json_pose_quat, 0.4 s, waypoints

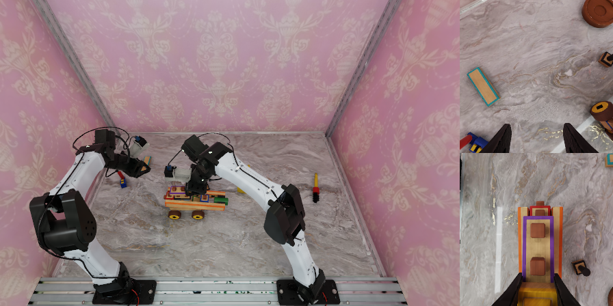R 292 97 180, 0 49 -87, 100 -1 0, 31. L 420 306 151, 43 -38 -82, -60 -80 6, 55. Camera -114 -57 872, 64 1 -77, 0 -100 -1
{"right": {"position": [0.292, 0.097, 0.180], "rotation": [0.181, -0.687, -0.681, -0.179], "gripper": 0.031}, "left": {"position": [0.420, 0.306, 0.151], "rotation": [0.120, 0.908, -0.292, 0.276], "gripper": 0.055}}

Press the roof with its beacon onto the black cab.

{"right": {"position": [0.294, 0.103, 0.180], "rotation": [0.181, -0.685, -0.681, -0.185], "gripper": 0.021}}
